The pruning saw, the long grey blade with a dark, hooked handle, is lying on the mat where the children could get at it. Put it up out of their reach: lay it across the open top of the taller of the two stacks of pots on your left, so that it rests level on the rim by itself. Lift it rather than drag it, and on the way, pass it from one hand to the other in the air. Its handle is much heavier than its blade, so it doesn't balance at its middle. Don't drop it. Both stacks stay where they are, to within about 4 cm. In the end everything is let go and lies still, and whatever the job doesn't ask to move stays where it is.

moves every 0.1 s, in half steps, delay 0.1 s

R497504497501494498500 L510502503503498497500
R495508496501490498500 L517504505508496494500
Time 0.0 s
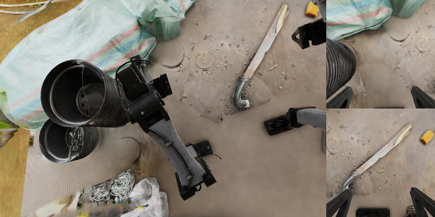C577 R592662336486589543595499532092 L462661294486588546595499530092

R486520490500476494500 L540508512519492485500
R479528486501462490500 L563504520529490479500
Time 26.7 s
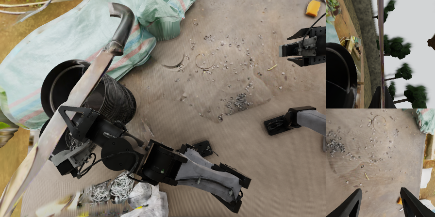C577 R579666322457585532491461592061 L422598263412487546516401504004

L428524446515474477497
L431528443519474476497
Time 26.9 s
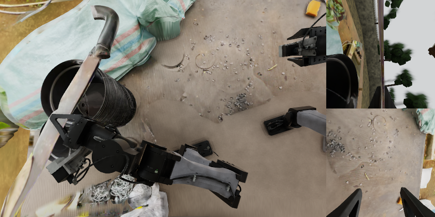C577 R579666322457585532491461592061 L417599258409489539512401501004

L443528452518478480497
L444538448518476480497
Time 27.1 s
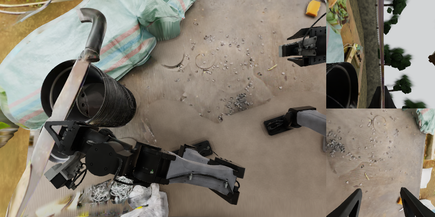C577 R579666322457585532491461592061 L412600253406491532508400496004

L445550445520476483497
L453548455515480486497
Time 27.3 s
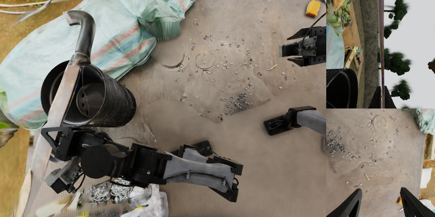C577 R579666322457585532491461592061 L411601250405491529507401492004

L452572457513480485497
L459576463512482487497
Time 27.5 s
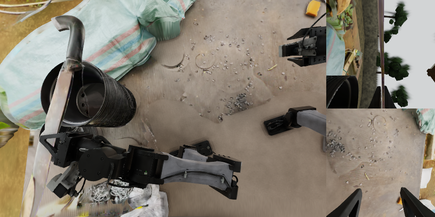C577 R579666322457585532491461592061 L408605247403494524504401489004

L468564466511484491497
L476554468508486494497
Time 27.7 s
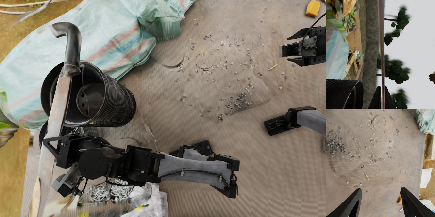C577 R579666322457585532491461592061 L405613245402497521500401487004

L484538475506488500497
L490534478506490502497
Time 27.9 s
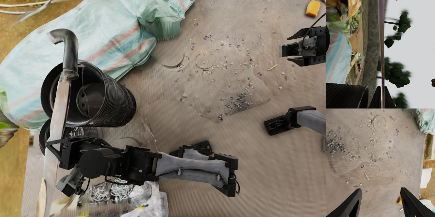C577 R579666322457585532491461592061 L404616243402498518499401485004

L490530483506492502497
L490526485504492501497
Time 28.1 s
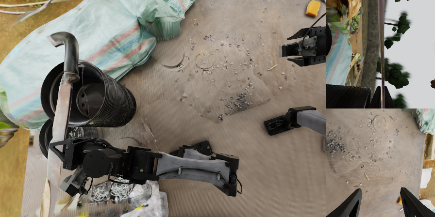C577 R579666322457585532491461592061 L404618243402497518500401484004

L489524486502492499497
L491524487502494499497
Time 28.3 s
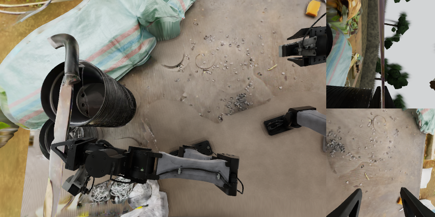C577 R579666322457585532491461592061 L404620242402497517501401484004

L491524487501494498497
L493526488501494498497
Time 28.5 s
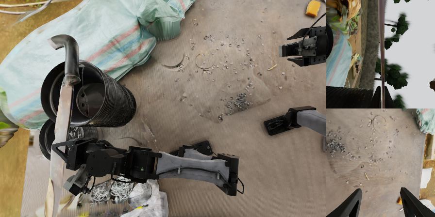C577 R579666322457585532491461592061 L404621242401496516501401483004

L492524491
L492524491
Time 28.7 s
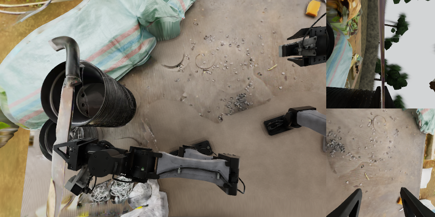C577 R579666322457585532491461592061 L404622242401496516501401483004

L492518491
L494514492
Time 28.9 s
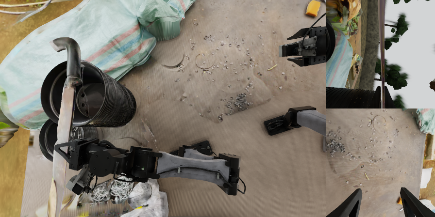C577 R579666322457585532491461592061 L403623242401496516501401483004

L494510492
L494510492
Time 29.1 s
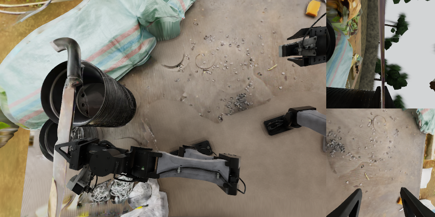C577 R579666322457585532491461592061 L404623242401495516502401483004

L492512491501496496497
L492514491499496496497
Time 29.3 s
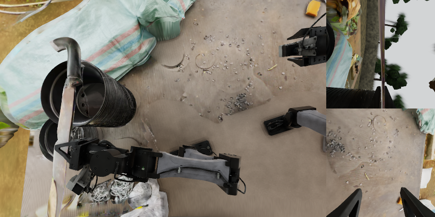C577 R579666322457585532491461592061 L404623242401495516502402483004

L492514493499496496497
L493512496
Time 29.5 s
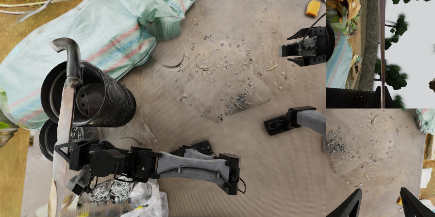C577 R579666322457585532491461592061 L403623241401496515502402483004

L494510498
L494510498
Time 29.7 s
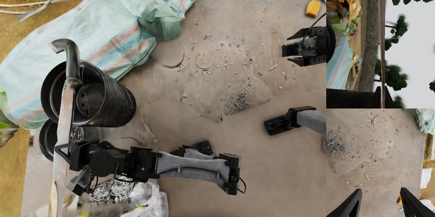C577 R579666322457585532491461592061 L403623241401496515502402483004

L496510501
L496508501
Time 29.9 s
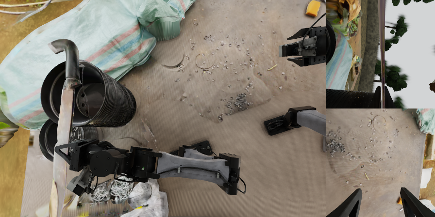C577 R579666322457585532491461592061 L403624240401496514502402483004

L496506501
L496506501
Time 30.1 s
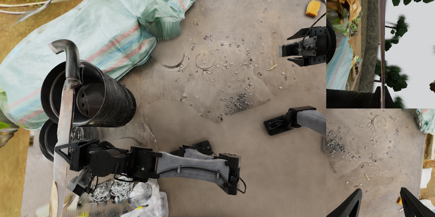C577 R579666322457585532491461592061 L403624240401496514501401483005

L496506501
hold
hold
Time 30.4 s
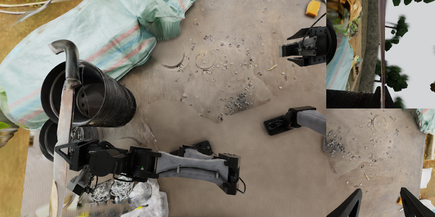C577 R579666322457585532491461592061 L403624241401497514501401483005

hold
hold
L500500500500500500540
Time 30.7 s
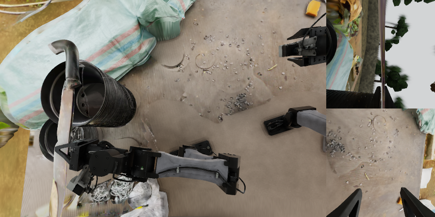C577 R579666322457585532491461592061 L403624241401496514501402482011

L502500501500500500540
L500502500498500499538
